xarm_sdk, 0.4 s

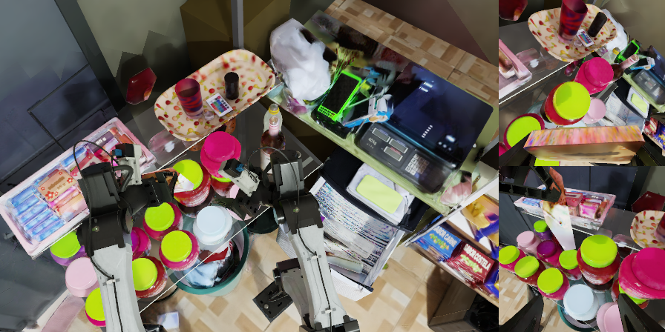R 248 -174 393, 77 45 -45, 49 -87 -2, 73. L 357 -62 423, 34 -73 -59, -63 -64 43, 84. Camera -69 16 1231, 35 -29 -89, -64 -77 0
right.set_servo_cartesian([248.1, -174.1, 393.5, -177.6, -63.5, 27.4])
right.set_gripper_position(675)
left.set_servo_cartesian([357.2, -62.2, 423.4, 143.8, -42.9, -18.2])
left.set_gripper_position(771)

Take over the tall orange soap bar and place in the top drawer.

right.set_servo_cartesian([251.7, -159.7, 423.1, -182.7, -66.0, 31.5])
right.set_gripper_position(669)
left.set_servo_cartesian([344.5, -85.0, 426.5, 138.5, -43.7, -23.3])
left.set_gripper_position(399)
